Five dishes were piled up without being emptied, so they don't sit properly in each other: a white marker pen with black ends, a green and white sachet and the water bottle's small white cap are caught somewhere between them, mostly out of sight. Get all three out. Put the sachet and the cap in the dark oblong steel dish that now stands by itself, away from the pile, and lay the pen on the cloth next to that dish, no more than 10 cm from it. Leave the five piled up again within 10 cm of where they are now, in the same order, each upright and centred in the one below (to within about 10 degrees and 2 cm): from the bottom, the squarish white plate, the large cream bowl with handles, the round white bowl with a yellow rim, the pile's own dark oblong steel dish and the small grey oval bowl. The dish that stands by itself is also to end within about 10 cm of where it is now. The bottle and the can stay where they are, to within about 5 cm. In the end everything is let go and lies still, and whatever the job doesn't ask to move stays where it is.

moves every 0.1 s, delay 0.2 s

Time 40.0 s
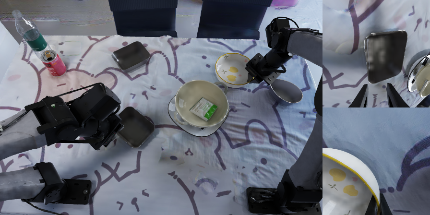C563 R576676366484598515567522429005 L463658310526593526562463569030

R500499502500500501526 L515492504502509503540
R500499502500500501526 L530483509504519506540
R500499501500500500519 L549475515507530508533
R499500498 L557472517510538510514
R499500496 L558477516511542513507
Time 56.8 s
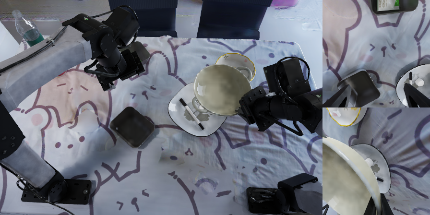C563 R559651321470587539548549427007 L469646348509597522589482541082

R544486488507487502494 L505496494500502494500
R541484492509486503494 L505496494500502494500
R539483493510485504494 L505496494500502494500
R539480496511485504494 L505495495501502495500
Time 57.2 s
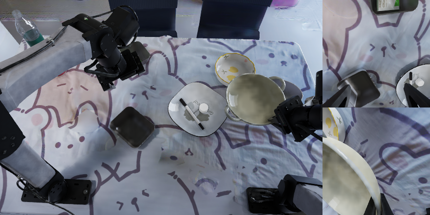C563 R581653314475590536547543423007 L469646347509597521589483541082

R540477499513486504494 L505492499502501495500
R540475500515487503494 L504493501502501497500
R522477505515487503494 L503496501
R504478509514488503494 L502497501
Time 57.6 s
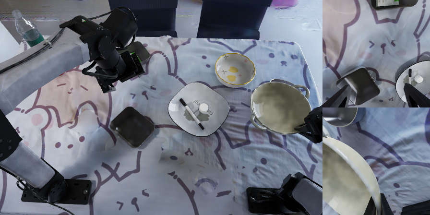C563 R596654309474591533548542423007 L469646346512597521589480541082

R489479512513489505494 L502497502
R487479512511493506494 L502497502
R489479513511495506494 L502497502
R490479514511496507494 L502497502
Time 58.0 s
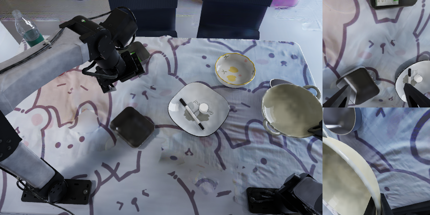C563 R603654308474590534554543427007 L469646346513597521589480540082

R490479514511497507494 L502497502
R490479514510497507494 L502497502
R490479514510498507494 L502497501
R490479514510498507494 L501498501
